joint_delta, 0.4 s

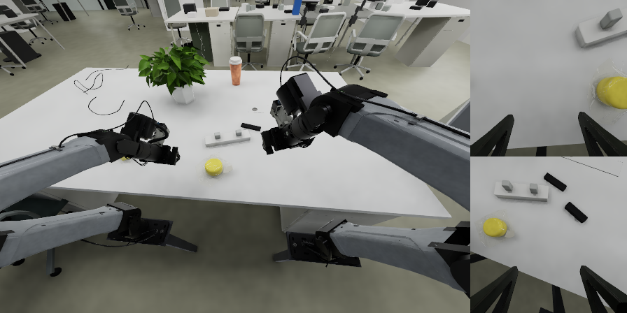R joints 33 74 69 -57 5 10, 269 -156 210, 45 18 -88, 36 -93 -1, 92. L joints -12 63 39 -37 -6 -8, 261 270 109, 49 -1 -87, -4 -100 -1, 92. Camera -69 -55 577, 60 8 -80, 9 -100 -3

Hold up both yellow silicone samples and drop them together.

R637622457665493476500 L778596528570533551500
